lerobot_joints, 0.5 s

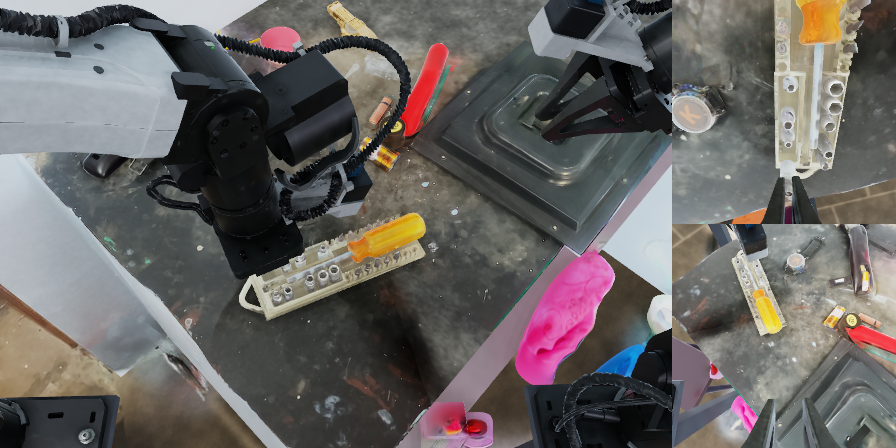R joints -3 84 70 -78 -40 -94, 241 -216 188, 0 64 -77, 100 -1 -1, 20. L joints -57 96 63 -54 0 11, 166 57 72, 3 -6 -100, -92 -38 -1, 6. Camera -85 -1 569, 50 -3 -87, -3 -100 2
{"right_j1.pos": -3.1, "right_j2.pos": 84.2, "right_j3.pos": 69.6, "right_j4.pos": -78.1, "right_j5.pos": -39.7, "right_j6.pos": -93.6, "right_grip.pos": 21, "left_j1.pos": -56.6, "left_j2.pos": 95.8, "left_j3.pos": 63.4, "left_j4.pos": -53.6, "left_j5.pos": 0.3, "left_j6.pos": 10.8, "left_grip.pos": 6}

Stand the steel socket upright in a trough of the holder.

{"right_j1.pos": -3.1, "right_j2.pos": 84.2, "right_j3.pos": 69.6, "right_j4.pos": -78.0, "right_j5.pos": -39.7, "right_j6.pos": -93.6, "right_grip.pos": 20, "left_j1.pos": -56.7, "left_j2.pos": 98.9, "left_j3.pos": 64.2, "left_j4.pos": -53.3, "left_j5.pos": 0.0, "left_j6.pos": 10.7, "left_grip.pos": 0}
